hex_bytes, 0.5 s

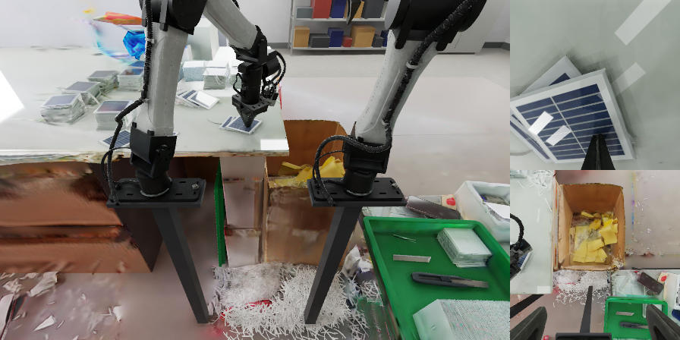R 273 101 686, 0 88 47, 100 -1 2, 92. L -23 404 720, -8 99 11, 67 13 -73, 0. Camera 1205, 0 64 77, 100 0 0

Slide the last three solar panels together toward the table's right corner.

80080080080080080002A84C72C71B88C8607DCFFF
